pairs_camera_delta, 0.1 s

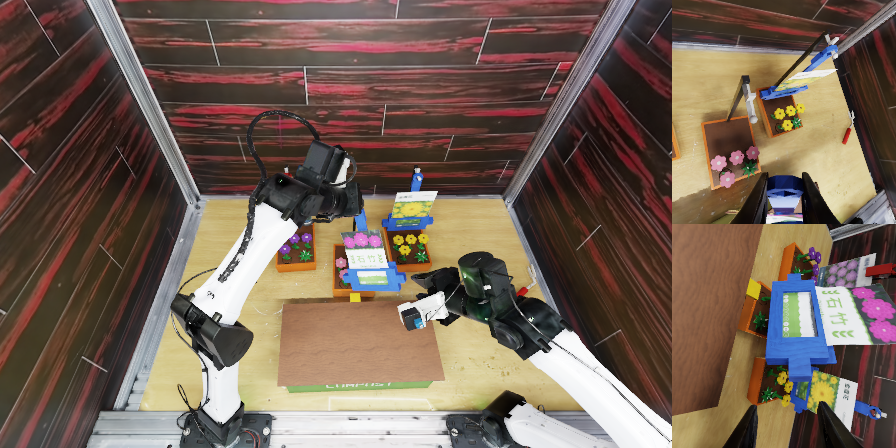R 182 137 735, -51 -6 86, -26 -94 -22, 44. L 44 -46 759, 51 1 86, 86 -8 -51, 26. Camera 914, 0 -63 -78

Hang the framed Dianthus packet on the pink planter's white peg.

R: position x=+25 y=+7 z=-12 rotation rx=-6.8 ry=+3.6 rz=+9.1 grip=+1 | L: position x=-5 y=-9 z=-2 rotation rx=+6.5 ry=-8.6 rz=+3.1 grip=-11
